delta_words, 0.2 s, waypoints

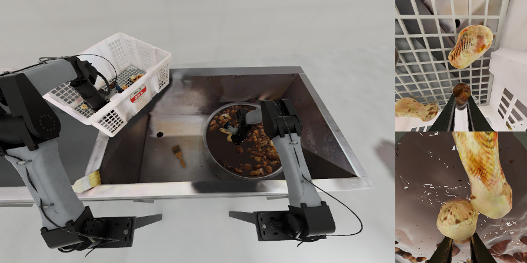R 252 840 368, -5 100 -7, 72 9 69, 28. L -386 549 359, 6 99 -10, 82 -11 -57, 19. Camera 564, 1 88 47, 100 -1 0

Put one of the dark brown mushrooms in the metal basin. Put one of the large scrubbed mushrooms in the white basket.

R right 1 near 1 close 5 L right 0 tipaway 0 close 5
